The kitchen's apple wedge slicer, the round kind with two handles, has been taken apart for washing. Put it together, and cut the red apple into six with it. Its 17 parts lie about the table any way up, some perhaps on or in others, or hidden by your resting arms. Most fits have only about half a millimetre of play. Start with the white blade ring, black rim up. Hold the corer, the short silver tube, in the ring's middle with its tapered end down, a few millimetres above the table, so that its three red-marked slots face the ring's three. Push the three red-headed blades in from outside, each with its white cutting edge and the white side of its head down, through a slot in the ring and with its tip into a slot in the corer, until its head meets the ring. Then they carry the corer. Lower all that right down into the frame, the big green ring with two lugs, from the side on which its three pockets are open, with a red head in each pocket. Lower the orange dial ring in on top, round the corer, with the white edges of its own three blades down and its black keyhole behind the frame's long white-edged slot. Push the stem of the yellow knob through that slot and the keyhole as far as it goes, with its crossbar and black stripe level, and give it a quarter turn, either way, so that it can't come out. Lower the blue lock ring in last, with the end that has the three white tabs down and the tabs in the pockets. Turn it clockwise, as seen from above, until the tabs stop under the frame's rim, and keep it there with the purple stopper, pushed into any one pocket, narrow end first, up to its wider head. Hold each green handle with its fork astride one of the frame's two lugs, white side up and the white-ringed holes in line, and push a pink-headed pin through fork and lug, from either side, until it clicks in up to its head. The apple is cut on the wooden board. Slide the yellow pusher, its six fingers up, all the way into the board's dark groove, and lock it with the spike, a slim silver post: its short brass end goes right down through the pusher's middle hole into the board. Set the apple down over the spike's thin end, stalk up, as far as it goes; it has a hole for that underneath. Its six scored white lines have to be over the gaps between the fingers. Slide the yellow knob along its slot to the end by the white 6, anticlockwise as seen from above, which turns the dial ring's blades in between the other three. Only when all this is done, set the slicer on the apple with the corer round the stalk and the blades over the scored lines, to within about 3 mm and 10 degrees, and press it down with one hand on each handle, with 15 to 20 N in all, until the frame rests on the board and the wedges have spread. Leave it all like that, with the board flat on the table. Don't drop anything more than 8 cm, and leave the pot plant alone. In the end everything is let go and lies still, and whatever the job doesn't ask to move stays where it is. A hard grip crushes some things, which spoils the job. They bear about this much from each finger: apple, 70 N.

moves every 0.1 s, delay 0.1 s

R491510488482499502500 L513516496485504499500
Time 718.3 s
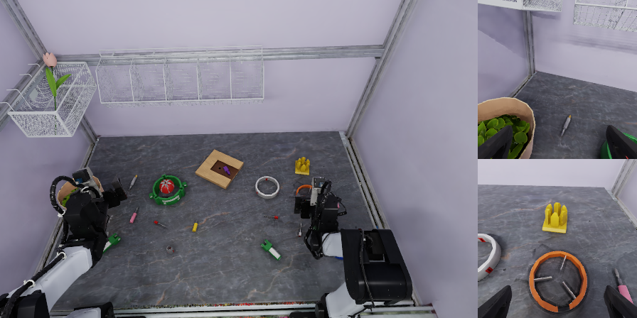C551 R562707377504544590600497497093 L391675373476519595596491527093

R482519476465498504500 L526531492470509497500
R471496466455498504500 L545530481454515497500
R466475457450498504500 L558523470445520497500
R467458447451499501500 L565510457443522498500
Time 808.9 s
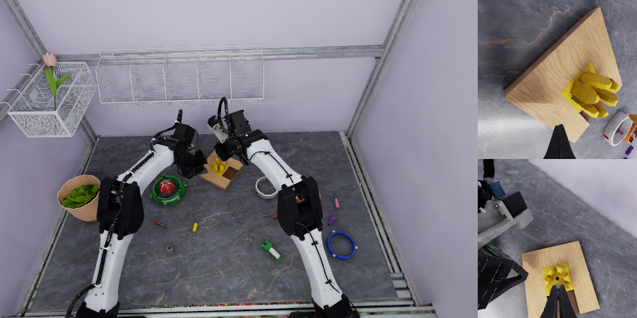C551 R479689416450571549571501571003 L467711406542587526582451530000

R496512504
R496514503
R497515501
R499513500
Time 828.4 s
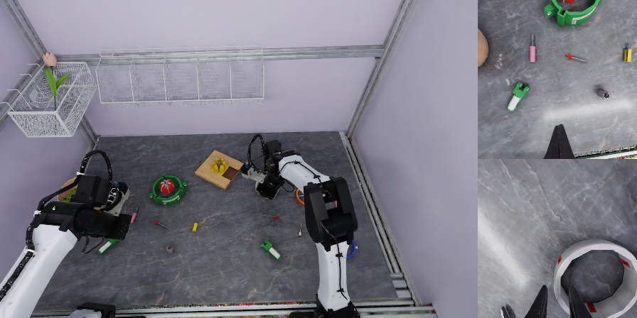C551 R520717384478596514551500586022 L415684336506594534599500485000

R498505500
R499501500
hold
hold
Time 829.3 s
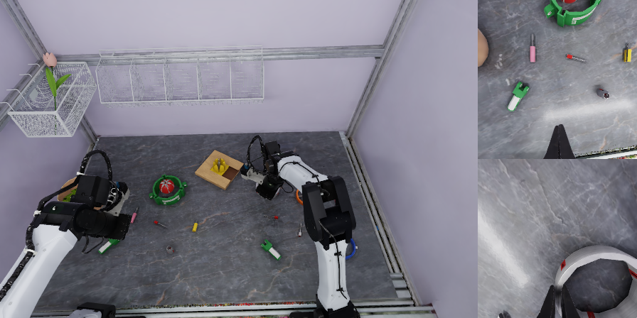C551 R520718384477596513551500586007 L415684336506594534599500485000

R501500499500501500493
R501500499499501500493
hold
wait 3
R499486501500501501493 L513498518507503493514
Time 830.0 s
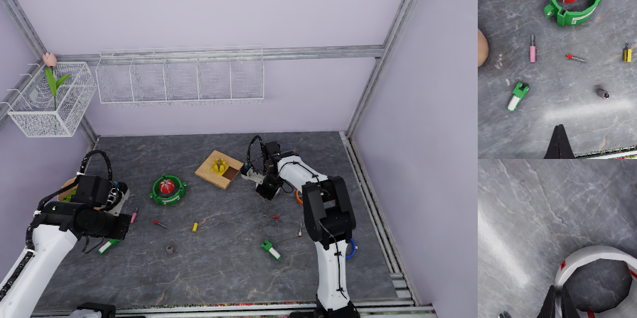C551 R520718384477596513551501586007 L415684336506594534599500485000

R498472501500502502493 L525495536514506485507
R489462506501511511493 L533493546519508481505
R479454514504520520493 L537495548519510479500
R471450519506527526493 L538496547519511479500
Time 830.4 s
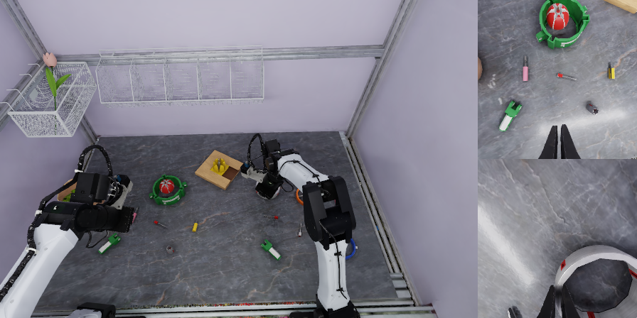C551 R519716383474596511556506583007 L420682344516588544598492481006

R467445523508530530493 L538494547519512479500
R460437524507534539493 L547490555525518474511
R454432524505536548493 L556486562531523468511
R450426518500534555493 L566482561538532465515
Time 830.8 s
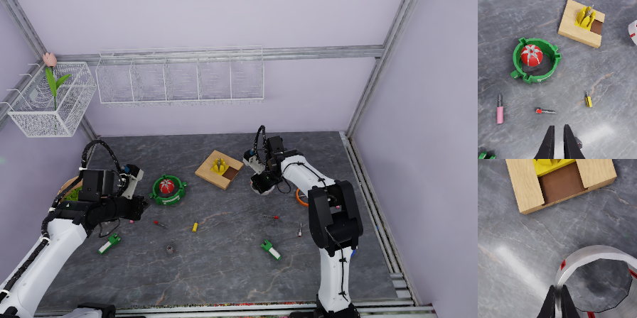C551 R511707386455587522576523561007 L430682358538574556592476468014

R447420515497530560493 L572475557544538463510
R447417507492522563493 L571474543548545465512
R449414501489515565493 L569476528550550466507
R452415490484505564493 L563492513547552472500
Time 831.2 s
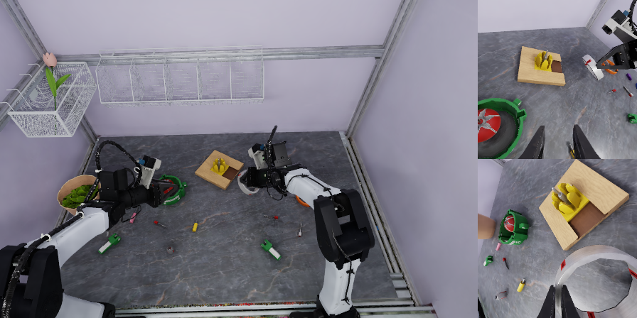C551 R498696386427560534569567528007 L447685375573539556568464436031

R456416480481497562493 L560507500543553476500
R462426470479488555493 L548513496533544483500
R467438462479482548493 L534511495525532489500
R475466469483482533493 L517494491519519493500
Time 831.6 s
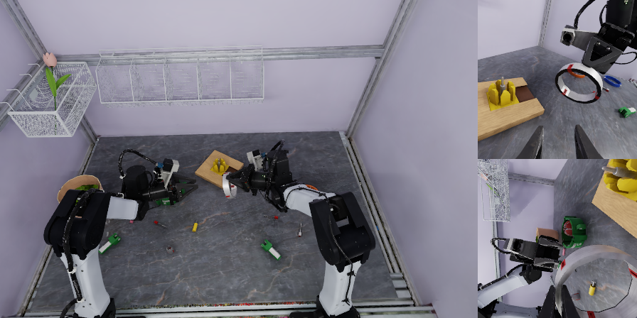C551 R487684380406522526523597499007 L463696382596509528529473408032

R482493475486485521493 L509489491514512496500
R490494486495491512493 L506495489508508498500
R495486493502496508493 L505500491504506499500
R497478498508498506493 L504501493503505499500
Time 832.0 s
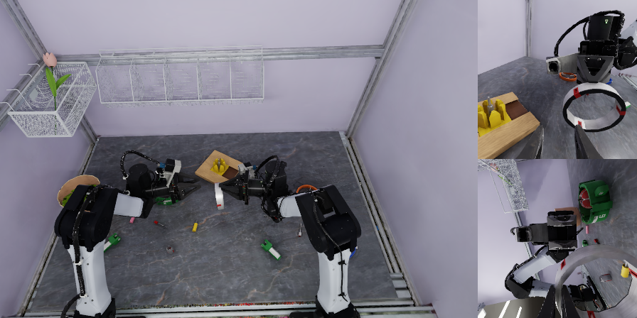C551 R482686373401506511504597478007 L465693381598503519520483403032

R498478499510499504493 L504502493503504499500
R498482500509500503493 L504503495502504499500
R498483501509500503493 L503504496
R498484501509500503494 L501504498
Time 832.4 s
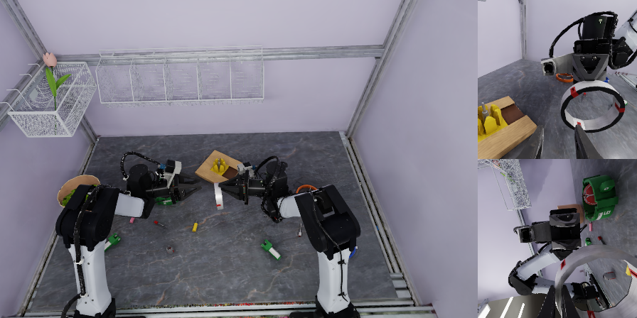C551 R481684372401504510502598479007 L466693380599501516516486402032

R498486501507500502493
R499489501505501502493
R500491501503501501494
R500492502
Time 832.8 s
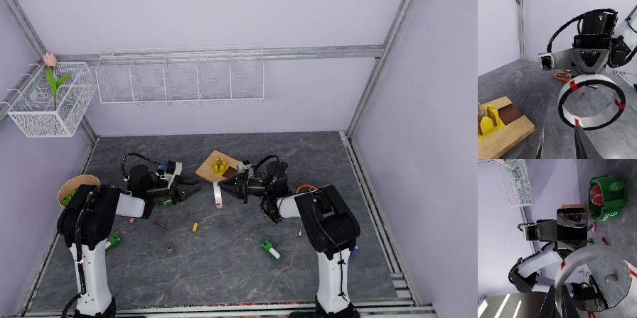C551 R481682372401502510500599484007 L466693379599501515515486402032

R500494502
R500496502
R500498502
hold
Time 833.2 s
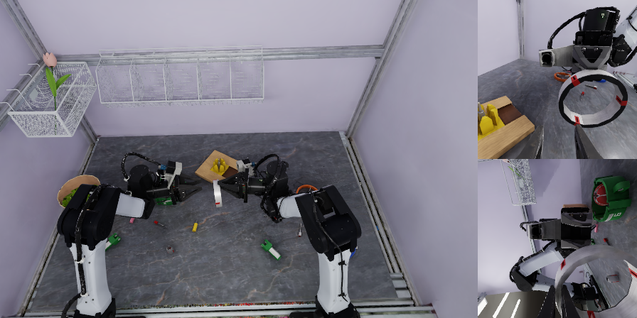C551 R481681372400501510500599485007 L466693379599501515515486402032

hold
L507500501495499498500
L514500502491498496500
L518502502491498496500
L519503503493498497500
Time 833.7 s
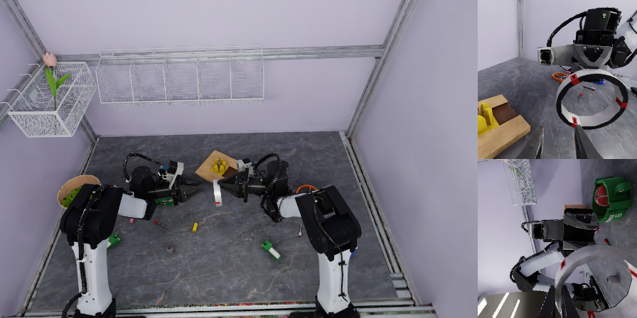C551 R481681372401501510499599486007 L469694379599500514513480403032

L515499506497498498500
L513497508
L512496508501497499500
L513497506501497500500
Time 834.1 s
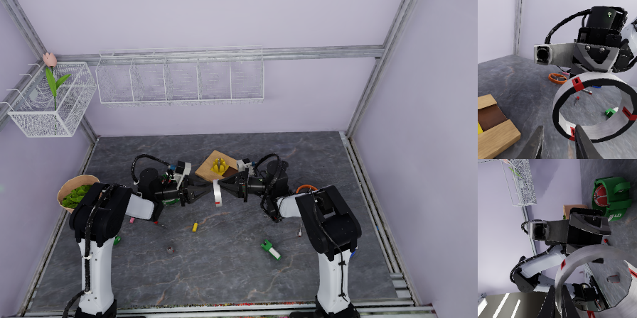C551 R481681372401501510500599485007 L474695379599499513512475404032

L513498505
L513498505502498500500
L509499505
L504501505
